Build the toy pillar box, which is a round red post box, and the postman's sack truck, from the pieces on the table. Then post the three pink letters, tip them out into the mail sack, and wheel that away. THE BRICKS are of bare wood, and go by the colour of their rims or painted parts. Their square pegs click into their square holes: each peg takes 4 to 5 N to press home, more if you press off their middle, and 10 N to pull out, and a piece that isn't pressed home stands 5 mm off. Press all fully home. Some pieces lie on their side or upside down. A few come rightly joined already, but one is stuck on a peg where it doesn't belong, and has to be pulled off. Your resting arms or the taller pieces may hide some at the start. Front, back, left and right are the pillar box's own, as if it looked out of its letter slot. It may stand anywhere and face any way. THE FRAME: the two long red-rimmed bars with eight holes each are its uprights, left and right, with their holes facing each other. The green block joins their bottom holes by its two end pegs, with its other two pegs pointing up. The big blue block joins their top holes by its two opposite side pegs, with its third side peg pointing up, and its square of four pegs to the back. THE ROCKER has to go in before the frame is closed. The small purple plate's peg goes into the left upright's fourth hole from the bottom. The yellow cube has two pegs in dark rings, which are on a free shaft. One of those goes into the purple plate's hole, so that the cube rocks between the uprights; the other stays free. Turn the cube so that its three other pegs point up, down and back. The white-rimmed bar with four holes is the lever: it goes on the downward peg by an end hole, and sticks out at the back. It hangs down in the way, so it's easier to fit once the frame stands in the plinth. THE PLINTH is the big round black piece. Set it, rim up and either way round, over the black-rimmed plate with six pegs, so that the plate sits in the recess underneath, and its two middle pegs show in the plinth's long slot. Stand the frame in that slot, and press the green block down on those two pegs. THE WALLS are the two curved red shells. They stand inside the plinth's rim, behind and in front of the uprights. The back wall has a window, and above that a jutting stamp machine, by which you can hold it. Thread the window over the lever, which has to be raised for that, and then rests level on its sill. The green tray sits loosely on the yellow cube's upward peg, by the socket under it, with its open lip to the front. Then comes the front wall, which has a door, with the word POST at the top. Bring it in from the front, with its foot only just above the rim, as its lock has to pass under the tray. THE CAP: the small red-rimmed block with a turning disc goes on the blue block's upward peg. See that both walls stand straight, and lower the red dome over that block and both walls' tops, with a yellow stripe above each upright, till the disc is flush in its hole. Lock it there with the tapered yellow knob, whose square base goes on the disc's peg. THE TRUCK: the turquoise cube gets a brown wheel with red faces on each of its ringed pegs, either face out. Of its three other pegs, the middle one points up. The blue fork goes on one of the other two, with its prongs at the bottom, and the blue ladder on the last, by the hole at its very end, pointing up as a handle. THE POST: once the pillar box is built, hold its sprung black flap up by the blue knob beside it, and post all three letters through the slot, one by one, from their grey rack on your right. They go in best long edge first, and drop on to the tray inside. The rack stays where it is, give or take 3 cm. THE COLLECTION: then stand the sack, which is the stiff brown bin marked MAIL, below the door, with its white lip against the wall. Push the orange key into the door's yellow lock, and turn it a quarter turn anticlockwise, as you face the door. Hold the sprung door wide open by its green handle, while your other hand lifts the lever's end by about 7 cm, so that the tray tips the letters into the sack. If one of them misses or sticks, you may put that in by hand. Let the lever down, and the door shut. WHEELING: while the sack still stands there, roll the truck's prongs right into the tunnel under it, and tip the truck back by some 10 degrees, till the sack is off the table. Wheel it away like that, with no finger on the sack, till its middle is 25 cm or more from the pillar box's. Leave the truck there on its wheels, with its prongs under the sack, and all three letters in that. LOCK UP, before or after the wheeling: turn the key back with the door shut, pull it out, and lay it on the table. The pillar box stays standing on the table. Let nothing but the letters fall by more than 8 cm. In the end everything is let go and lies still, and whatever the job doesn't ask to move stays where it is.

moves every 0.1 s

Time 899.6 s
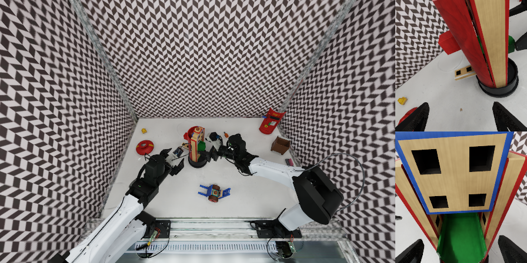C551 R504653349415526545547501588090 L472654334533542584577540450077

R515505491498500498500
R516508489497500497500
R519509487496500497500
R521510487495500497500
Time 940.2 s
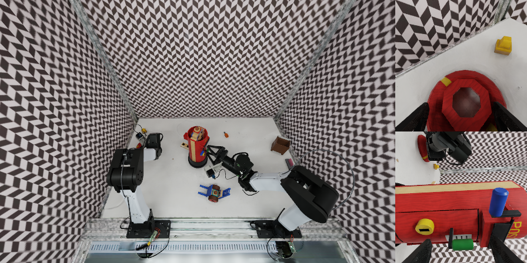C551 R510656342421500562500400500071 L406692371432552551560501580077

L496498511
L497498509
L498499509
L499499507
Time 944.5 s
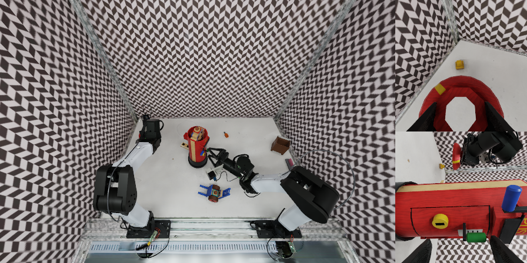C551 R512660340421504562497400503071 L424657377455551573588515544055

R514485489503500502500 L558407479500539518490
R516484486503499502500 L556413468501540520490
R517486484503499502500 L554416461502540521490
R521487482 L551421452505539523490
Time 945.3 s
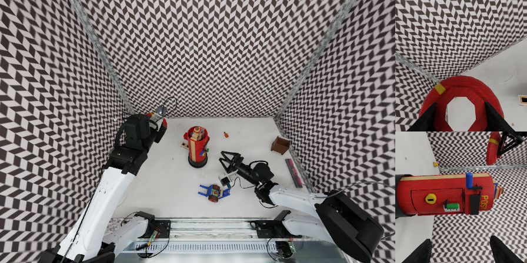C551 R527650330422498563501400498071 L453609350503534594581554478055

R519470482489504503500 L532441420516536525490
R508467492480509506500 L535452429513536521490
R498465503473514509500 L539461441508537518490
R498461506469519512500 L550480478495535507490
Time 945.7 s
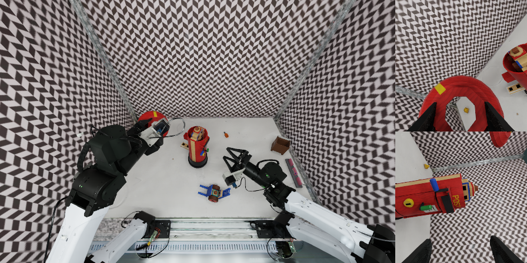C551 R529636326425498566508401506071 L461593330526525593561571464055

R506462505467523513500 L556496507483533499490
R514473506469526513500 L561515528472530492490
R516482510471527513500 L562525532466529488490
R512502517475526512500 L553523522467524485490
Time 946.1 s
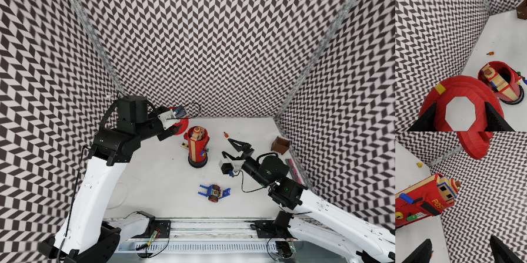C551 R527622327437508578525408529071 L479596341551545573546558432055

R507513522479524511500 L546510510471521482490
R503516522484521511500 L538501502477517481490
R501509519489519513500 L532501501478515482490
R500498515493517514500 L526503500480512485490
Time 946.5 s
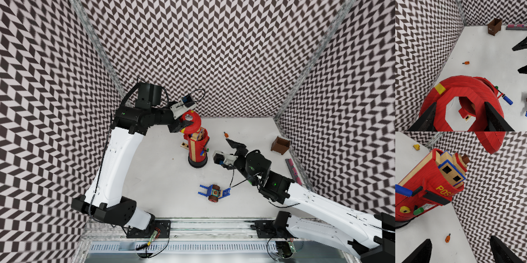C551 R527632334455523586537417542071 L491603349569555547538527412055

R498491513496515515500 L522502500482510487490
R498487512498513515500 L519501498485509488490
R498486511500512514500 L516499496487508489490
R498485508501510513500 L513497496490506490490
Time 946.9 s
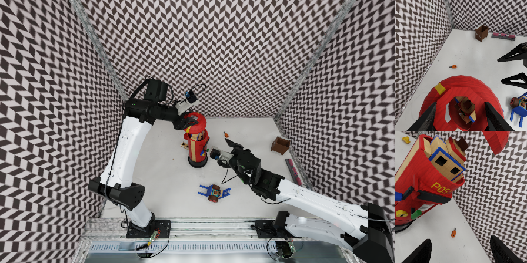C551 R526636337463526589546422542071 L496606351576555535534512407055

R497484507501509512500 L511496497491505491490
R497483506502508511500 L510496496493504492490
R497483506502507511500 L508496497494504493490
R497484504502506510500 L507498495496503494490
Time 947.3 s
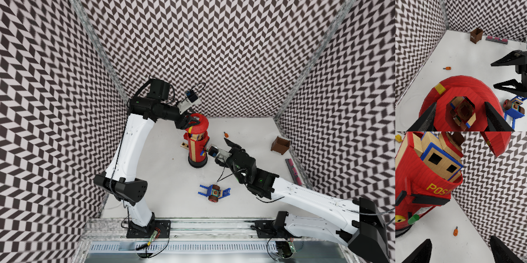C551 R525637339469526591553425540071 L498608352579555528532502405055

R497484504502505509500 L505500495497503494490
R497484503503505509500 L504500495498503495490
R497483503503505509500 L504498495500502495490
R497484502503504508500 L504492495502502495490
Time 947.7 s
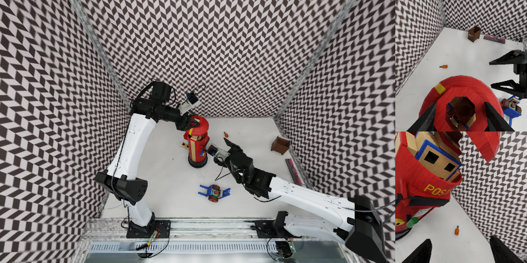C551 R525638340471526592556427538071 L498612353579556525531498405055

R497484502503504508500 L504492494503502495490
R498483502503503507500 L503487493504502495490
R498482501503502507500 L503485492504502495490
R498481501503502506500 L503481491505502495490
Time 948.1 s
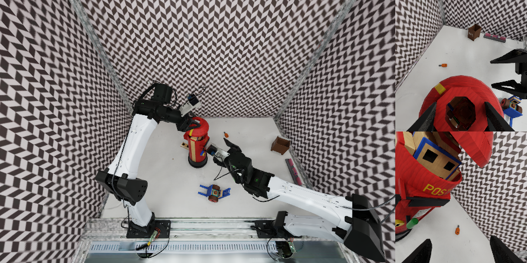C551 R524639341472526593558428538071 L498614353579556524531497405055

R498481501503502506500 L503481491504502495490
R498481501503502506500 L503481491504502495490
R498483500503501506500 L502481490504502495490
R498484500503501505500 L502481490504502495490
R498484500503501505500 L503481490504502495490
R498484500503501505500 L503482490504502495490
R498484500503501505500 L502482490504502495490
R498484500503501505500 L502482490504502495490
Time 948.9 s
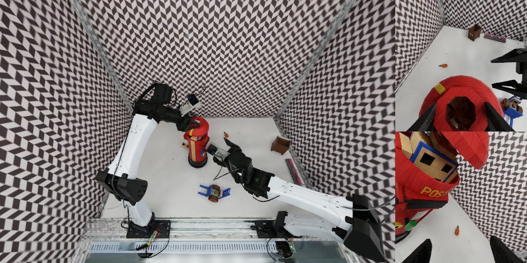C551 R524637341472525593559428537071 L498614354579556524531497405055

R498485500502501505500 L503482490504502495490
R499488500502501504500 L503482490504502495490
R500493500 L502482490504502495490
R501497500 L502482490504502495490
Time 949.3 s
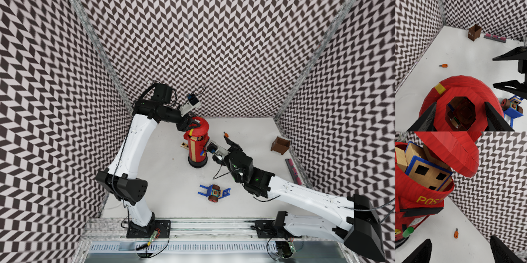C551 R524634341472522593562429535071 L498614354579556524531497405055

R501498500 L502482490504502495490
R500498499 L502482490504502495490
L502482490504502495490
L502483491503502495490
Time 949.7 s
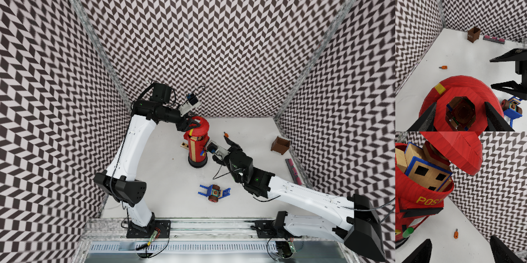C551 R524634341472522594562429535071 L499612352581553525530499405055

L502488495502501496490
L502496499
L502502501
L501503502
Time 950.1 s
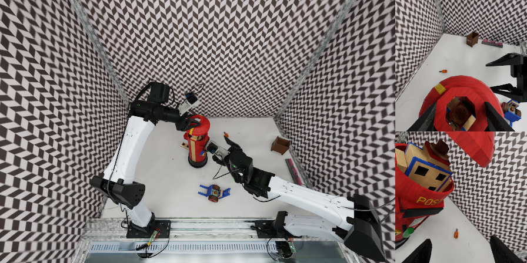C551 R524634341472522594562430535071 L499609351582551525530500404055

L501503501
L501502501
L501502501
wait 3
L500502500
L500504500
L500505500
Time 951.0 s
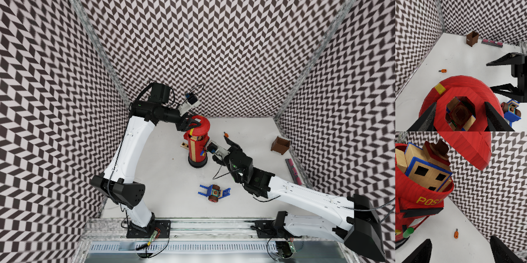C551 R524634341472522594562430535071 L499610351582551525530498405055

L500506500
L500505500
L500505500
L500505500
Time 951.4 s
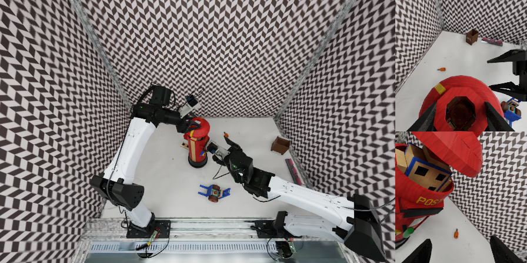C551 R524634341472522594562430535071 L499613351582552524530497405055

L500505501
L500505501
L500505501
L500505501
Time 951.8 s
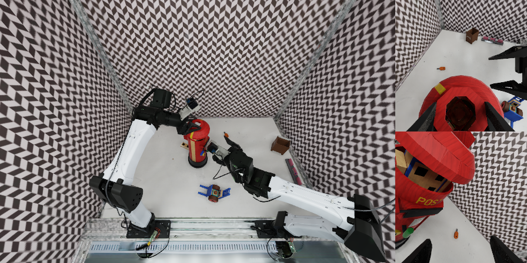C551 R524634341472522594562430535071 L499616351582552524530497405055

L500505501
L500505501
L499505501
L499505501501500499490
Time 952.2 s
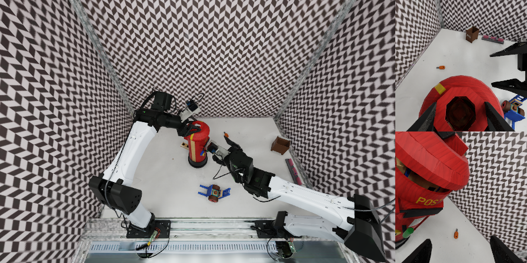C551 R524634341472522594562430535071 L499619351582552524530497405055

L499504501
L499503501
L499502501
L500501501
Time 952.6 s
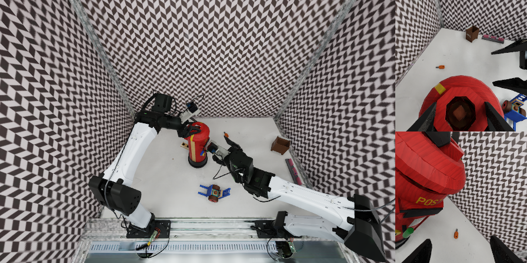C551 R524634341472522594562430535071 L499621351582551524529497404055

L499500501
L499500501
hold
hold
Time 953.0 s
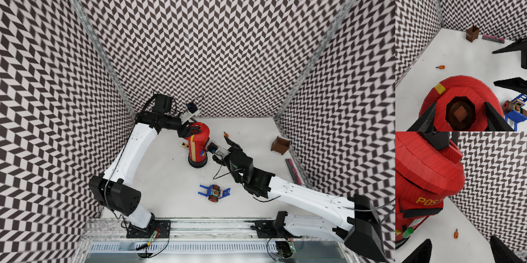C551 R524634341472522594562430535071 L499622351583551524529497404055

L499498500
L499498500
L499498499
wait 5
L500503500
L500506501499501501490
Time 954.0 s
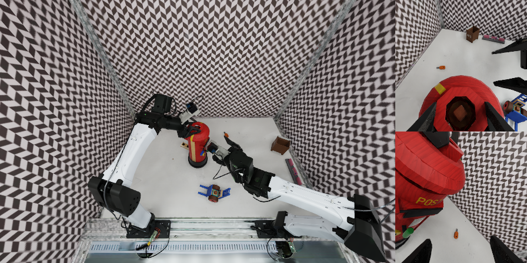C551 R524634341472522594562430535071 L499622351583551524530498404055

L500507501
L500507501
L500508501
L500509501
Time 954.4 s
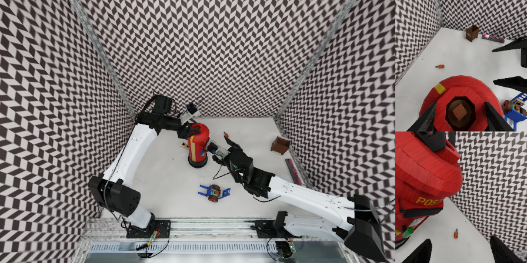C551 R524634341472522594562430535071 L499623351583551524530497405055

L500505502
L501503502
L501501502
L501502501
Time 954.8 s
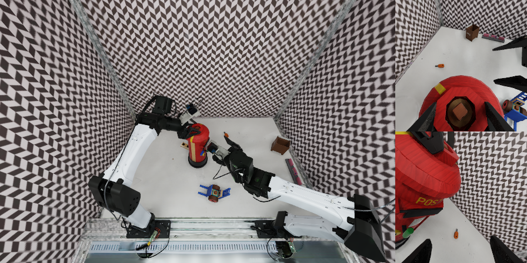C551 R524634341472522594562430535071 L499624351582551524530496405055

L501502501
L501502501
hold
hold
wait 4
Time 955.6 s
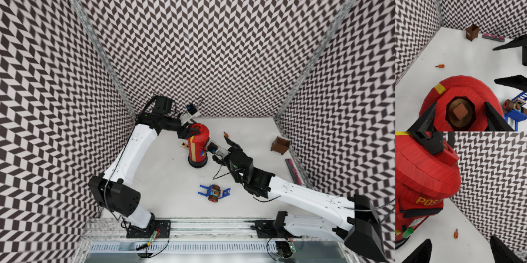C551 R524634341472522594562430535071 L499624351582551524529497404055

hold
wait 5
L501502500
L503503498
L503505498
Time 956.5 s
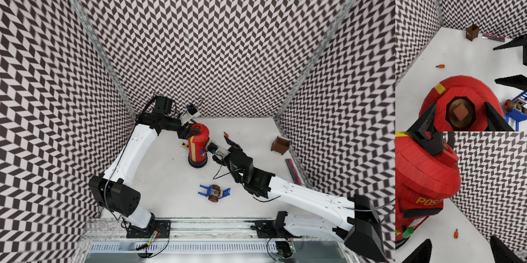C551 R524634341472522594562430535071 L499624351582551524529498404055

L502506499500500501490
L501504499
L501502500
L501502499
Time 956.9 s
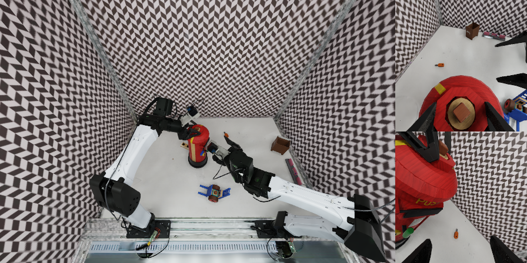C551 R524634341472522594562430535071 L499626352582552523529497404055

L501501499502499501490
L501501498
L500501497
L501501498
